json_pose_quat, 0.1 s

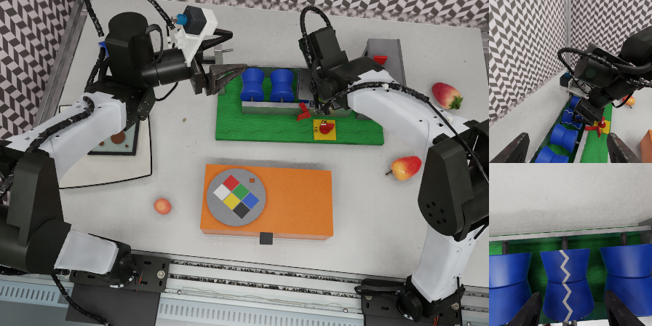R 450 -82 83, 51 0 -86, 2 -100 1, 59. L 392 104 260, 44 -89 -11, -90 -44 0, 70. Camera -11 50 799, 33 2 -94, 10 -99 1
{"right": {"position": [0.450, -0.082, 0.083], "rotation": [0.004, 0.964, 0.011, 0.264], "gripper": 0.059}, "left": {"position": [0.392, 0.104, 0.260], "rotation": [0.353, 0.633, -0.392, 0.566], "gripper": 0.070}}

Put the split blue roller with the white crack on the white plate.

{"right": {"position": [0.465, -0.076, 0.107], "rotation": [-0.008, 0.949, 0.034, 0.312], "gripper": 0.060}, "left": {"rotation": [0.353, 0.633, -0.393, 0.566]}}
